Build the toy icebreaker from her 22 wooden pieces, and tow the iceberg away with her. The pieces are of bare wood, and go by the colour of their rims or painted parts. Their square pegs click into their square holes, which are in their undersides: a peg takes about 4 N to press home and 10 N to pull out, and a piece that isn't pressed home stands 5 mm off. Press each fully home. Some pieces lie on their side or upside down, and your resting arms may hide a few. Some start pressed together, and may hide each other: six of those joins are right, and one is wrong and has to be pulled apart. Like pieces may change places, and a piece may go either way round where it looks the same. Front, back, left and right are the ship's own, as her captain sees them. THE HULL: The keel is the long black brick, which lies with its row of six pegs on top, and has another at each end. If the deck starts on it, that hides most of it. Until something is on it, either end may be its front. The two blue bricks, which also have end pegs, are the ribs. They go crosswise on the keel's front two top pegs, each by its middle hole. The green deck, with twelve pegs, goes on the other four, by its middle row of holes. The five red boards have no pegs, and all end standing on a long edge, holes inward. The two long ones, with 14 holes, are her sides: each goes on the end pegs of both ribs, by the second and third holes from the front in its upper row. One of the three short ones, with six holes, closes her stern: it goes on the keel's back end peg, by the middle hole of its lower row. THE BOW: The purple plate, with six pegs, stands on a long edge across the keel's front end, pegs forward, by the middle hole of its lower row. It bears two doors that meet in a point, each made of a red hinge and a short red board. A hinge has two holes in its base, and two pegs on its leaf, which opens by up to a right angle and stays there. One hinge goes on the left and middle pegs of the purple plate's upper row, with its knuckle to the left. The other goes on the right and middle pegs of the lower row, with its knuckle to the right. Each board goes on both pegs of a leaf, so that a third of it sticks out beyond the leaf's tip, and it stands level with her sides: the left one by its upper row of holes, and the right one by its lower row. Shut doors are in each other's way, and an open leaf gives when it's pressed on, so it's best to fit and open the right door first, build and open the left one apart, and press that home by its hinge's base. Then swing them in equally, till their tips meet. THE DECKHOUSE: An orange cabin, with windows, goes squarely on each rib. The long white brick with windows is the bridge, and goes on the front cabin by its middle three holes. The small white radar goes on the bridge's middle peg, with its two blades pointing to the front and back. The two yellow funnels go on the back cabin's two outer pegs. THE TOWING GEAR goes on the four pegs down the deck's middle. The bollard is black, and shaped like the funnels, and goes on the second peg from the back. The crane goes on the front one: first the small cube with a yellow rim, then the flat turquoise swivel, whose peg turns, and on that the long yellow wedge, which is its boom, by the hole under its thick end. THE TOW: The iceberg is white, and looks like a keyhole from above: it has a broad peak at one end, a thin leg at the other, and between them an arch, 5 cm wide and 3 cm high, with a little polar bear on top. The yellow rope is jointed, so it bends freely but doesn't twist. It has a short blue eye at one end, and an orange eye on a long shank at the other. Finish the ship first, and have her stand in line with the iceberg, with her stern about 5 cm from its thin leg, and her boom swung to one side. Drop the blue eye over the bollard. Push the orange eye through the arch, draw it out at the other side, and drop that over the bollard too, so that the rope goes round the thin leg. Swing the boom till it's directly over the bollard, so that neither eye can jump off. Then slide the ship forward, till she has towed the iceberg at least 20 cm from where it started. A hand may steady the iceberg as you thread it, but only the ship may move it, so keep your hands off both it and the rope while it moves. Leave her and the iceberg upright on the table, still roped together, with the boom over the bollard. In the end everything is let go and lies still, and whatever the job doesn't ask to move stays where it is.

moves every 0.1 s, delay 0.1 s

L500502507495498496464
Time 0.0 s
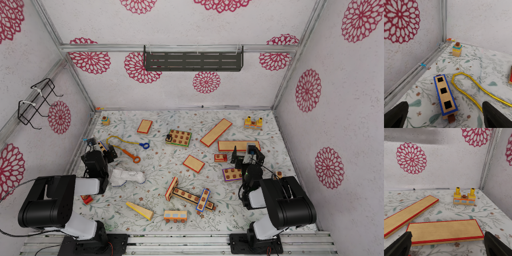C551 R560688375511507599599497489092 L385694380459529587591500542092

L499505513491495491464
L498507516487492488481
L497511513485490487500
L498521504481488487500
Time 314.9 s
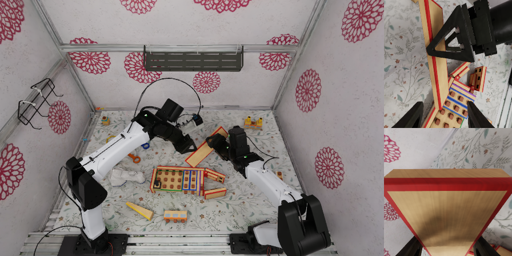C551 R519678374451552569562577486063 L500664363559579515542486410055

R491464498522495504490
R493466497520496504490
R493469494520495503490
R493469494519496503490
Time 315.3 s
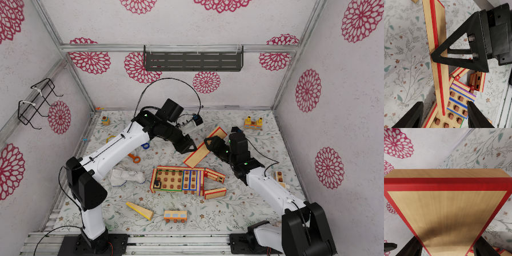C551 R517676372447546572562579495063 L500664363559579515542486410055

R494469496519496503490
R494470496518496504490
R495470496518497504490
R495470496517497504490
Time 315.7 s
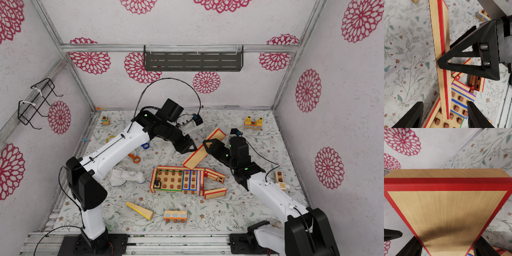C551 R516675370445542573562579501063 L500664363559579515542486410055

R496471499515498504490
R498472502514499504490
R498474503513499503490
R499475502512499503490
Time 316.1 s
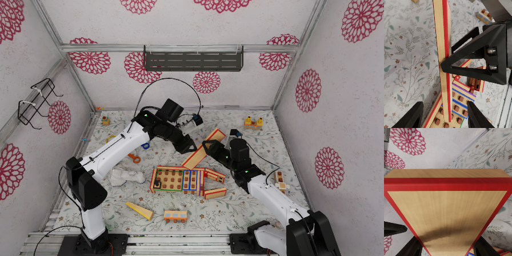C551 R515674369444538573561579505063 L500664363559579515542486410055

R499476502511499503490
R499477502510499503490
R498482502508499503490
R499488502506500502490
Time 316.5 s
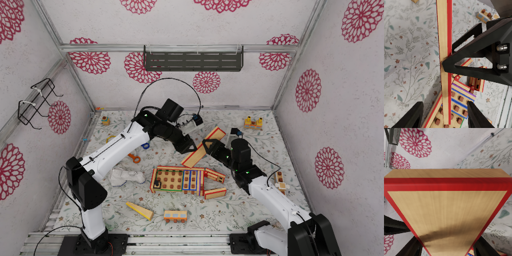C551 R515669369443532575560579511063 L500664363559579515542486410055

R499493502503500501490
R500497501
hold
hold
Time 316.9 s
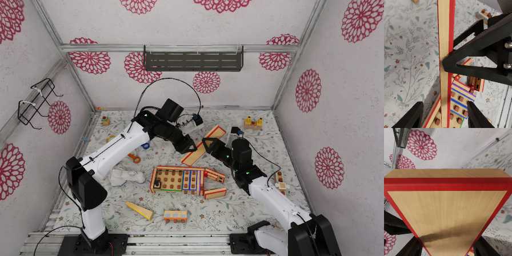C551 R514668369442530576559579514063 L500664363559579515542486410055

hold
L503505501
L506509502501500499500
L508512503
L508515504
L506512504
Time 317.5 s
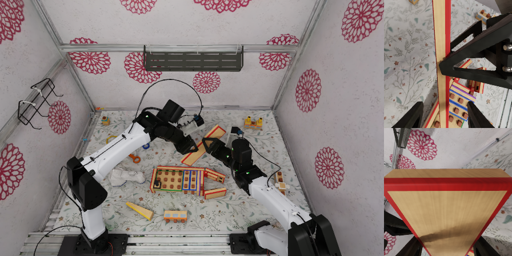C551 R514668369442530576559579514063 L501664362560579515541486410055

L505513505
L505515505
L506518505
L506520505
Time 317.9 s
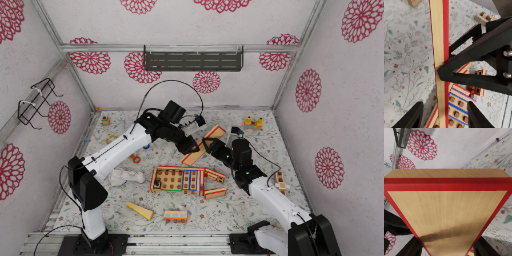C551 R514668369442530576559579514063 L503665363561578516541486410055

L505518505
L503515504
L501513504
L500512504
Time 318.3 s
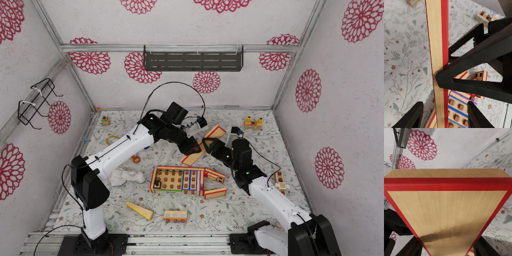C551 R514668369442530576559579514063 L504667363561578515540486410055

L499512503
L499512503
L499510503
L500506503
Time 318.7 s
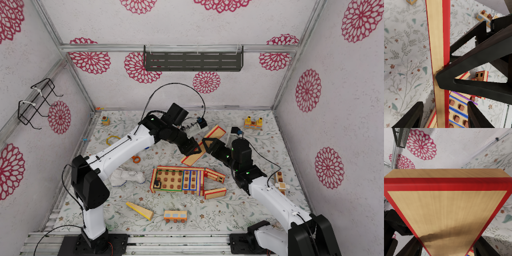C551 R515668369442530576559579513063 L504669363560579515541486410055

L500503502
hold
hold
L499500500500500500460
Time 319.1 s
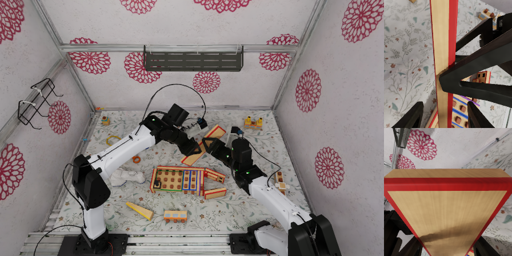C551 R514668369442530576559579514063 L504670364560579516542486410055

L499500500500500500460
L499500500500500500463
L499499500500500500484
L499499500500500500485
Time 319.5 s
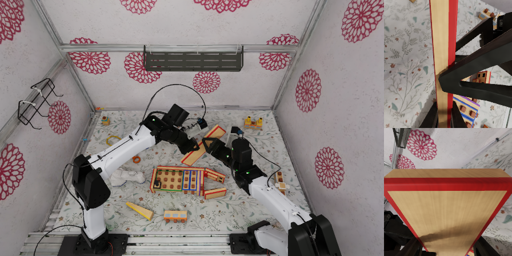C551 R514668369442530576559579513063 L504670364560579516542486410016

L499499500500500500485
L500499500500501500485
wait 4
R500500500500500500515
R500500500500500500515
R500500500500500500514
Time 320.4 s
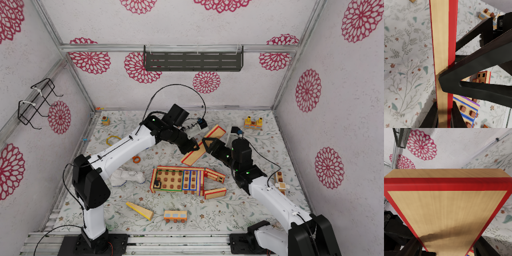C551 R514667369442530576559579514076 L504671364559579515542486410016

L501497500
R500502499 L501494500
R500502499 L502494500
R500502499 L502494500
R500503499 L502495500
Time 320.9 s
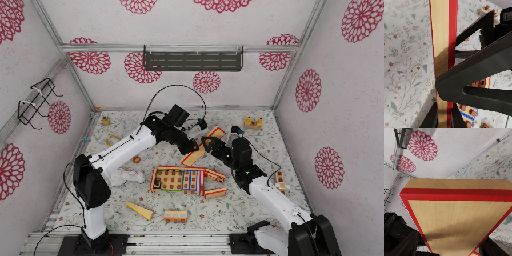C551 R514667369442529576559580514076 L504671364559580514542486410016

R500503499 L501496500
R500503499 L501497500
R506501494 L501497500
R511499489 L501497500
R515498484 L501498500
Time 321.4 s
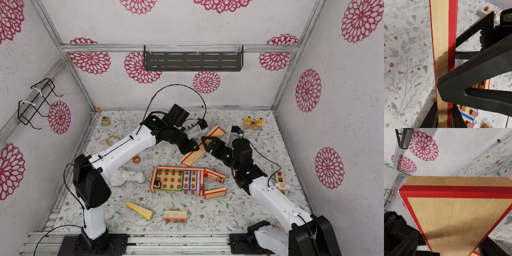C551 R515666369442529577559580515077 L504670364559579514541486410016

R514500480
R514493477
R514488474496499498500 L498501501
R512493478494500497500 L498501501
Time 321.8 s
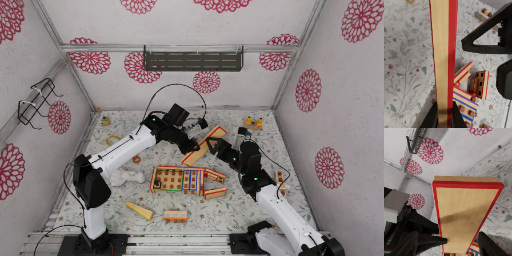C551 R520659362442524578557580517077 L505670363560579514540485410016

R510492478494499497500 L488500490500500502490
R511493478494499497500 L479499478500501504490
R513493475494500497500 L470497467500502505490
R509497482494500497500 L477491475502502503490
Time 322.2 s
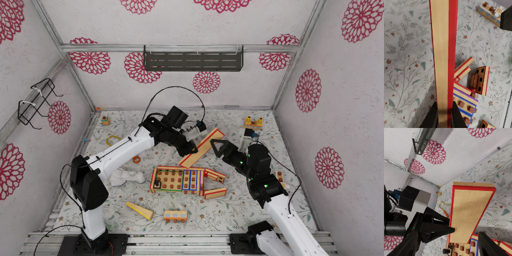C551 R523652355442525578557580517077 L500672359557581513541485410016

R504503489494499497500 L476492474502503504490
R502512497494499497500 L474499471501503505490
R501513499494500497500 L468508464499504508490
R501511501495500498500 L474506471498503507490
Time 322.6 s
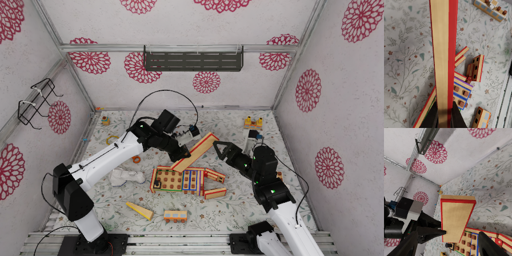C551 R524651352442526577558580516077 L493669351555582514540488409016

R501510501496500498500 L475506471499504507490
R501506501497500498500 L475512469499505509490
R501503500 L469520462498507512490
L476514470499506510490
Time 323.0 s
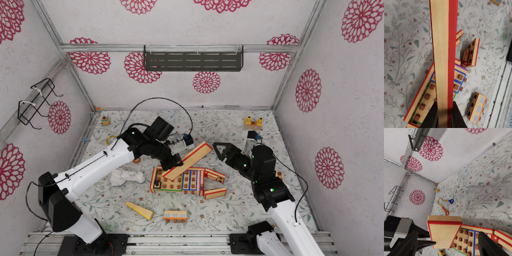C551 R524653352442530576559579513077 L487671344551585512537490408016

R500498501 L474514471499506510490
R500498501 L472517470499506510490
R500498501 L467522464498507513490
L473517471498506511490
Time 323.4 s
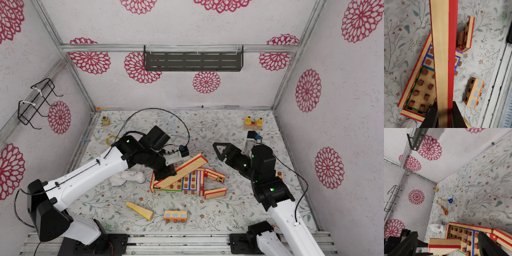C551 R525654352443531576560579513077 L479675334544589508531493405016

L474518472499507512490
L472522471499508514490
L469526468499509515490
L475529472499512518490
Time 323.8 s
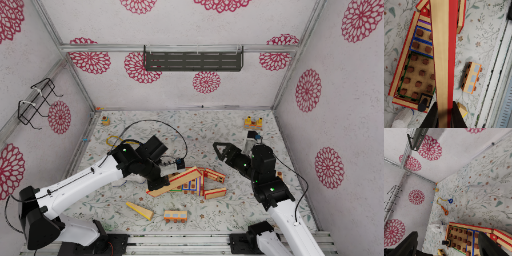C551 R525653352443531576560579513077 L474680326535593505524496403016

L482532479499513521490
L491536486499515523490
L495542490498516525490
L502542498499514523490
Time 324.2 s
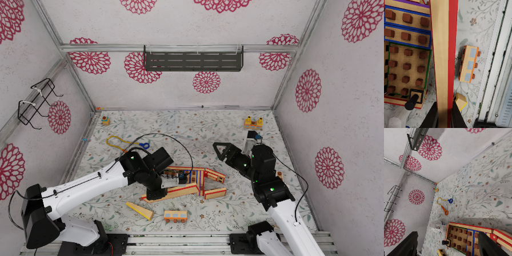C551 R525653352443531576560579513077 L473688321522598502512500401016

L508534504500511518490
L511526508501509513490
L511520509501507509490
L505513506501505507490
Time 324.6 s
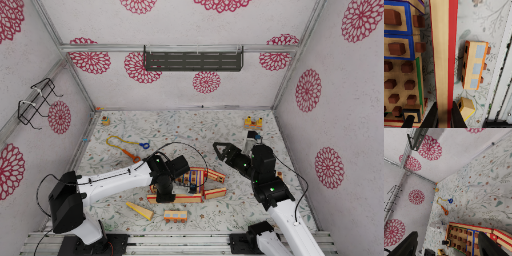C551 R525654352443531576560579513077 L477699322506600500501500400016

L501512505500503505490
L497512504500502505490
L496513504499501505490
L495515503499501505490
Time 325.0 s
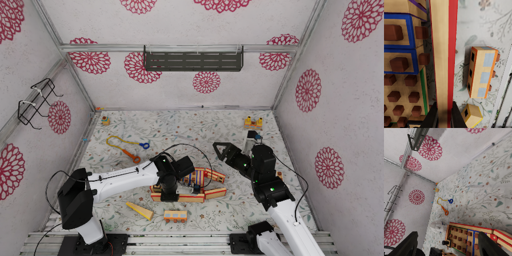C551 R525653352443530576560579513077 L479702324504600501497501400016

L495514502498501505490
L494514501498501505490
L492515501498501506490
L491516501498500506490
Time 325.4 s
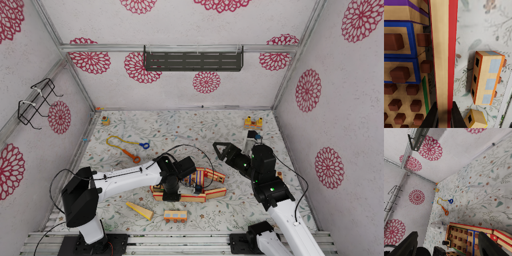C551 R525653352443530576560579513077 L481705325505600502496502400016

L490514500498500506490
L488512499497500506490
L487510498497499507490
L486510497497499507490
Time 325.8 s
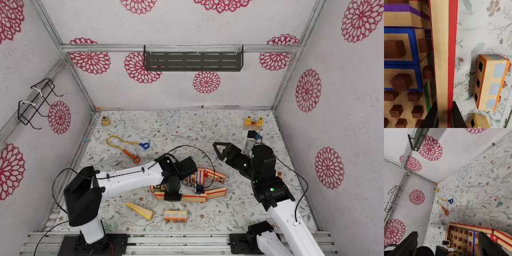C551 R525653352443530576560579513077 L482706326505600503495503400016

L486510497497499507490
L486509497497499506490
L487508498497499506490
L490506498498499505490
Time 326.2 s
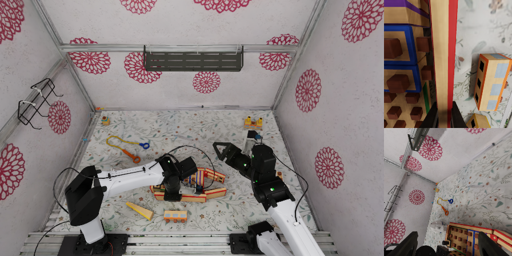C551 R525653352443530576560579513077 L481708326503600502496502400016

L493503498499500503490
L496501498
L498499498
L499499498
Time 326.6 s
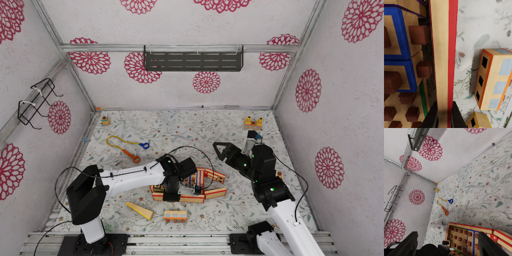C551 R525653352443530576560579513077 L479709326501600501496501400016

L498499498
L498499499
L499499498
L498499498
L498499499
L498499499
L499499499
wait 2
L499500502
L498500505499500501490
L499500505
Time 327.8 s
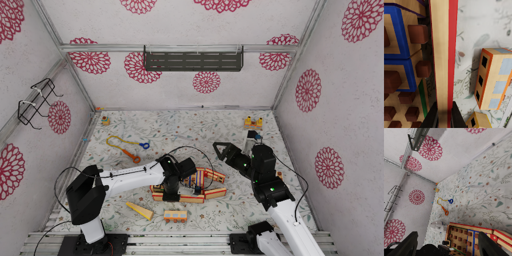C551 R525653352443530576560579513077 L479709326501600501495501400016

L499500504
L501500504
L501500503
L501500504
L501500505
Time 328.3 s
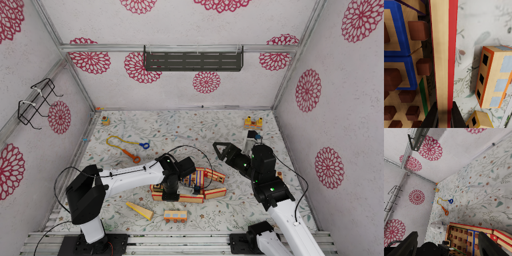C551 R525653352443530576560579513077 L478709326500600500495500400016

L502500506
L504501507
L506501509
L506501511502499498490
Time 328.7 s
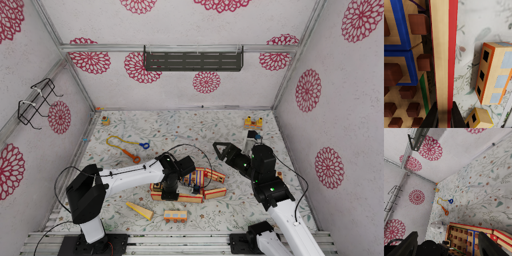C551 R525653352443530576560579513077 L477708326499600499495499400016

L507502513503499498490
L508501514504499498490
L509502513504499498490
L509502512503499497490
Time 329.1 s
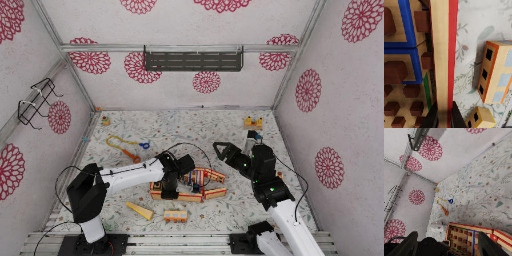C551 R525653352443530576560579513077 L477708328498600499495499400016

L509502511503499497490
L509502510503499497490
L509502510503498497490
L509502510503498497490
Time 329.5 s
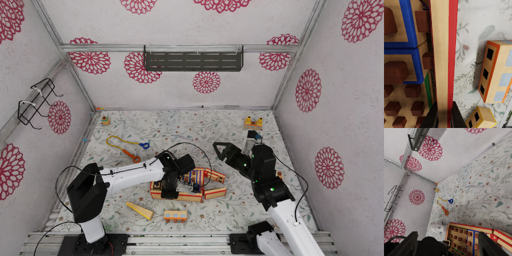C551 R525653352443530576560579513077 L477708328498600499495499400016

L509502510503498497490
L508502509503498498490
L507502508503498498490
L507502508504498498490
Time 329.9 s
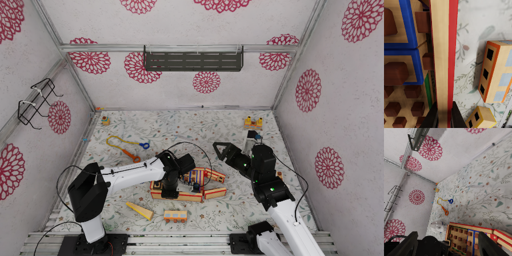C551 R525653352443530576560579513077 L477708328498600498495498400016

L506501507504499498490
L505500507504499498490
L504499506503499498490
L503499505503499498490
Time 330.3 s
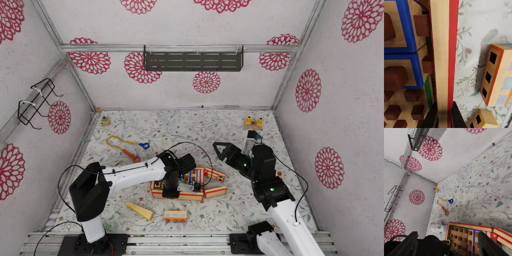C551 R525653352443530576560579513077 L478709329499600499495499400016

L503499505503499499490
L503499505503499499490
L503499505503499499490
L503499505503499499490
L503499504503499499490
L503499504
L502499503
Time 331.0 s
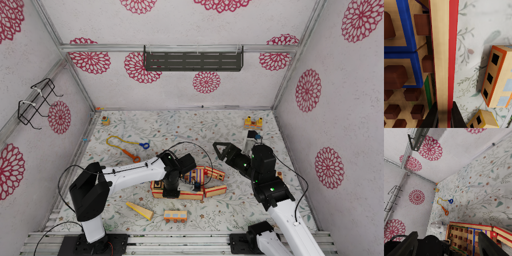C551 R525653352443530576560579513077 L478709329499600500497500400016

L502499503
L502499503
L502499502
L502499502
L502499502
L502499503
L502499502
L502499502
L502499502
L502500499
L501500496500501500490
L501500495
L503500494499500501490
L505500493499498501490
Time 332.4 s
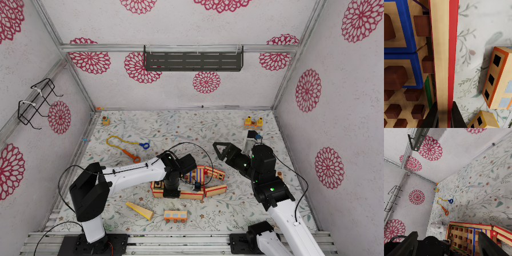C551 R525653352443530576560579513077 L479709330499600502497502400015

L504500493
L503500492497499501490
L501500492496500501490
L501500492496500501490
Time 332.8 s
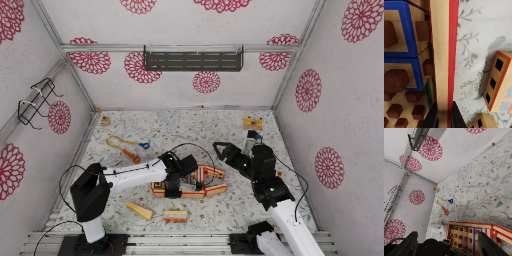C551 R525653352443530576560579513077 L480709331498600505500505400016

L499500489494502501490
L499500488494502501490
L499500488494502501490
L499500488494502501490
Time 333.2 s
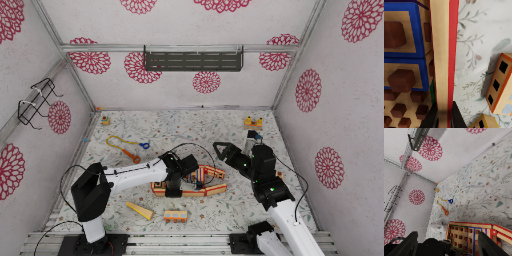C551 R525653352443530576560579513077 L480709331498600506500506400016

L498500489494502501490
L498500489495502501490
L497500490495501500490
L497500490495501500490
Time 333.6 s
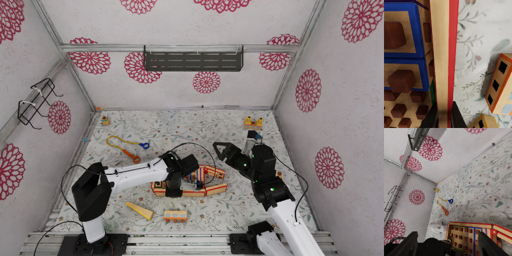C551 R525653352443530576560579513077 L480709331498600505500505400016

L497500492496501501490
L498500492496501500490
L498500494497500500490
L498500495
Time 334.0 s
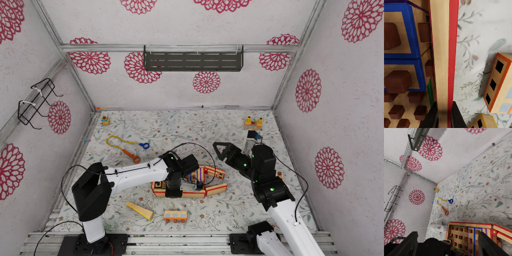C551 R525653352443530576560579513077 L480709330498600504499504400015

L498500495
L498500496
L498500496
L498500496
L498500496
L498500497
L498500498
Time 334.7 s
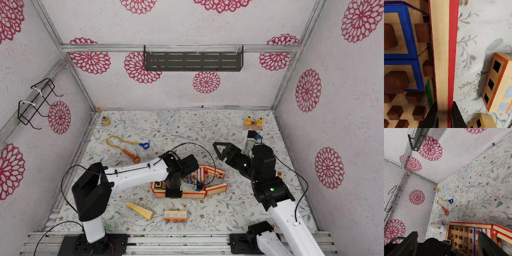C551 R525653352443530576560579513077 L481709330499600502499502400016

L497500498
L497500499
L497501500
L497501501
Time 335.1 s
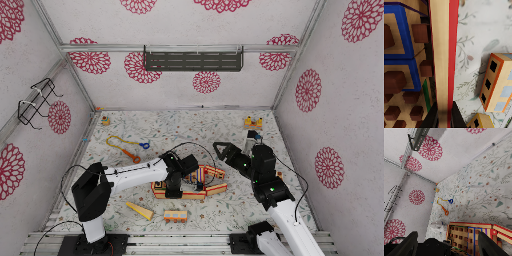C551 R525653352443530576560579513077 L481709329499600501499501400016

L497501501
L497501501
L498501502
L498501502
L498501502
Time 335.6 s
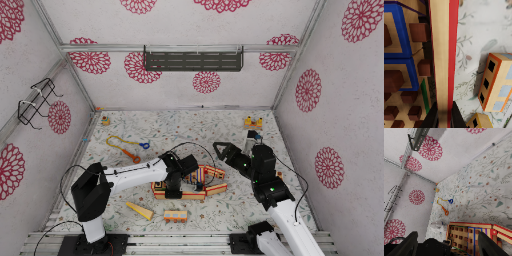C551 R525653352443530576560579513077 L481709328499600500500500400016

L499501502501499502490
L500501502501497503490
L500501502501497503490
L501501503
L503500505
L503500505
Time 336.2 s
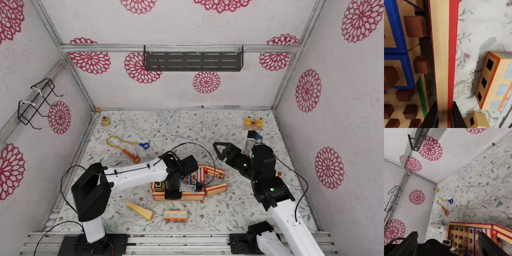C551 R525653352443530576560579513077 L480709327498600499502499400016

L503500506
L503500506
L503501505
L503501505
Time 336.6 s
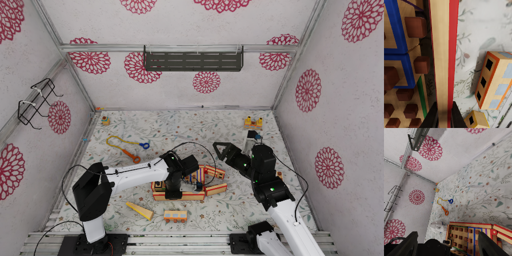C551 R525653352443530576560579513077 L480708327497600499503499400016

L503501504
L502501504
L502501504
L502501503
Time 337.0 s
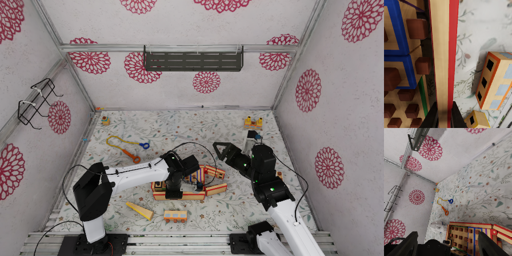C551 R525653352443530576560579513077 L480708328497600499502499400016

L501501502
L500501502
L500501502
L500501502
L500501502
L500501502
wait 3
L499499498
